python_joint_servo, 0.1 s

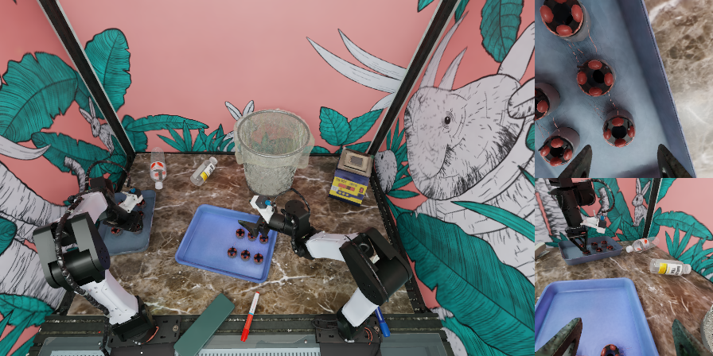R joints 35 95 38 46 -30 -9, 321 10 169, 43 89 -17, 90 -42 6, 80. L joints 21 102 69 -47 8 37, 329 432 57, 20 -6 -98, -22 -97 1, 54. Camera -125 -23 900, 63 -4 -77, -1 -100 4
right.servo_j([0.607, 1.653, 0.657, 0.806, -0.529, -0.161])
right.gripper.move(0.080)
left.servo_j([0.363, 1.774, 1.198, -0.828, 0.134, 0.642])
left.gripper.move(0.054)

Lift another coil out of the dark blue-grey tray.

right.servo_j([0.607, 1.653, 0.657, 0.805, -0.528, -0.159])
left.servo_j([0.379, 1.780, 1.217, -0.823, 0.155, 0.653])
